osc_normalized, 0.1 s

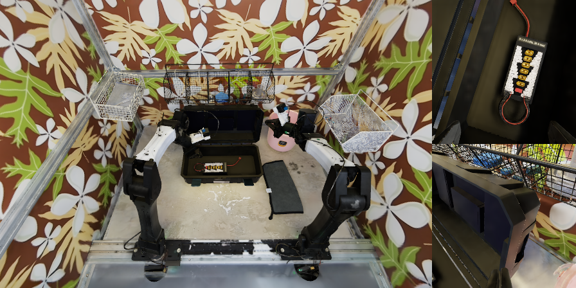R 507 -198 260, 68 66 -31, 69 -72 -1, 0. L 420 147 163, 15 -48 -86, -96 -29 -1, 79. Camera -110 45 874, 62 1 -78, 0 -100 -2

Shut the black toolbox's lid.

[0.000, 0.000, 0.000, 0.000, 0.000, 0.000, 1.00, 0.008, 0.066, 0.022, -0.066, -0.023, 0.046, -0.73]
